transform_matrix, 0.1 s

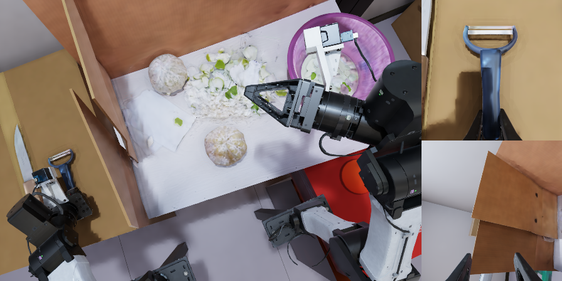R 274 -128 550, 67 73 -16, 17 -36 -92, 51. L 318 312 174, 57 -1 -82, 1 -100 1, 20. Camera 151 -2 999, 18 -8 -98, -40 -92 0
right matrix: 0.724 0.172 0.668 0.274 -0.584 -0.362 0.726 -0.128 0.367 -0.916 -0.161 0.550; gripper: 0.051
left matrix: 0.824 0.008 0.567 0.318 0.013 -1.000 -0.006 0.312 0.567 0.012 -0.824 0.174; gripper: 0.020

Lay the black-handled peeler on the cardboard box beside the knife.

right matrix: 0.725 0.173 0.667 0.274 -0.583 -0.361 0.728 -0.128 0.366 -0.917 -0.160 0.550; gripper: 0.052
left matrix: 0.830 0.001 0.558 0.317 0.007 -1.000 -0.007 0.311 0.558 0.010 -0.830 0.163; gripper: 0.000
